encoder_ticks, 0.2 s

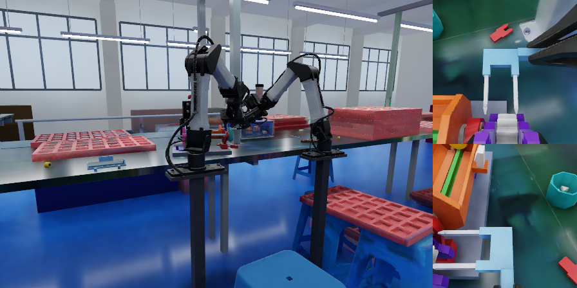R joints 22 107 60 4 -43 -34, 376 -37 108, 24 84 -49, 96 -27 2, 8. L joints -54 93 61 -20 -26 -29, 306 19 134, 69 -19 -70, -27 -96 -1, 35. Camera -882 649 288, 89 -42 -18, -43 -90 0
2296,3263,2725,2099,1554,1666,8,1433,3111,2747,1826,1747,1723,35

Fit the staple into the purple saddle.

2297,3261,2716,2082,1569,1656,0,1431,3105,2742,1829,1743,1723,0
